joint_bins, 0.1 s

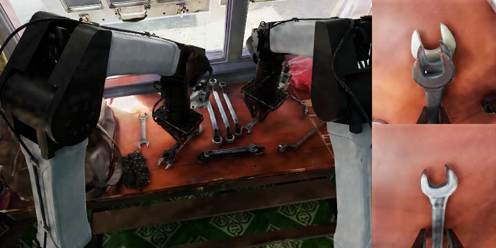R joints 13 131 103 -63 0 54, 426 -131 13, 0 0 -100, -66 -76 0, 24. L joints -26 112 79 -56 0 7, 323 75 30, 0 1 -100, -54 -84 -1, 13. Camera -80 0 553, 65 9 -75, 9 -100 -5

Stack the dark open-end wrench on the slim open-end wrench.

128 128 128 128 128 128 65 128 128 128 128 128 128 0
